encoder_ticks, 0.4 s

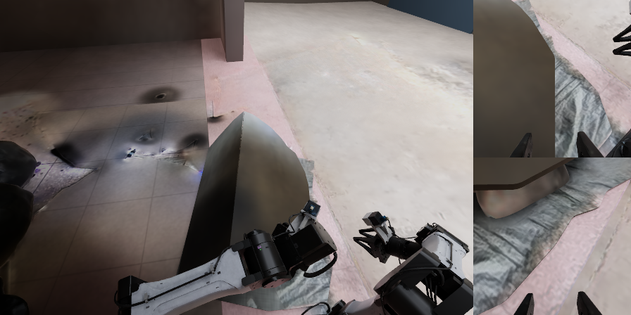R joints -58 90 62 -71 -49 -101, 233 -384 145, 59 48 -64, 62 -78 -1, 38. L joints -74 91 99 -58 -25 -26, 178 -119 306, 57 -45 -69, -63 -77 -1, 39. Camera -48 53 856, 69 -3 -72, -4 -100 0
1384,3072,2750,1244,1488,901,38,1205,3078,3178,1383,1766,1756,39

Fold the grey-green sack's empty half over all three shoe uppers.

1383,3068,2752,1244,1467,904,38,1205,3078,3175,1381,1764,1756,40
